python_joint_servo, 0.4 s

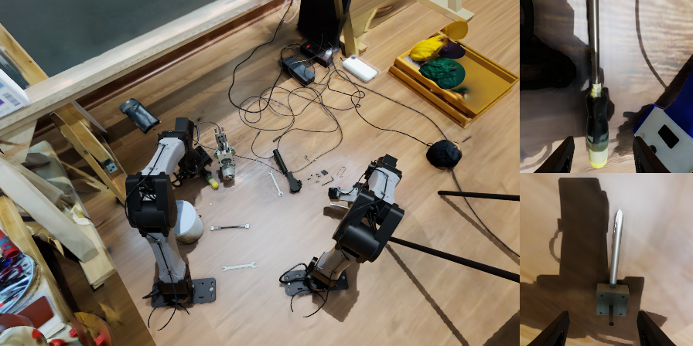R joints -39 98 63 -57 0 -111, 222 -386 42, -2 2 -100, 95 -30 -3, 62. L joints -5 117 90 -55 11 -40, 417 147 53, 12 -19 -97, 55 -80 23, 53. Camera -88 -34 954, 46 -3 -89, -8 -100 -1
right.servo_j([-0.678, 1.703, 1.091, -0.991, 0.002, -1.943])
right.gripper.move(0.062)
left.servo_j([-0.084, 2.048, 1.574, -0.957, 0.189, -0.699])
left.gripper.move(0.053)

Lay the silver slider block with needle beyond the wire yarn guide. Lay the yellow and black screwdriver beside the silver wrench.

right.servo_j([-0.680, 1.742, 1.037, -0.872, 0.002, -1.958])
left.servo_j([-0.086, 2.078, 1.516, -0.870, 0.189, -0.709])
left.gripper.move(0.052)
